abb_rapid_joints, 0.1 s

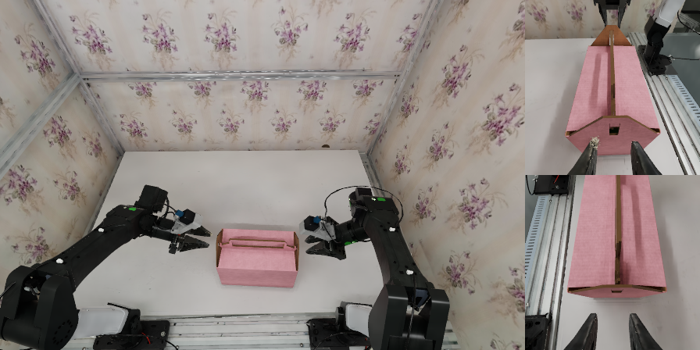R joints -7 72 57 -80 -47 -95, 186 -201 184, 2 73 -69, 100 -4 -2, 29. L joints -14 77 50 -44 65 67, 207 95 189, -7 -92 -40, -100 7 2, 31. Camera -141 -57 885, 65 -1 -76, -1 -100 1
T_ROB_R: MoveAbsJ [-6.6,72.3,57.4,-80.4,-46.8,-95.5], vmax, fine, tool0;
T_ROB_R: g_MoveTo 29.4;
T_ROB_L: MoveAbsJ [-14.0,76.6,49.6,-43.5,65.4,67.1], vmax, fine, tool0;
T_ROB_L: g_MoveTo 31.2;

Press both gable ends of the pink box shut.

T_ROB_R: MoveAbsJ [-4.1,70.2,56.4,-76.1,-47.1,-90.7], vmax, fine, tool0;
T_ROB_R: g_MoveTo 30.4;
T_ROB_L: MoveAbsJ [-15.7,75.8,48.0,-38.5,63.9,62.6], vmax, fine, tool0;
T_ROB_L: g_MoveTo 32.5;
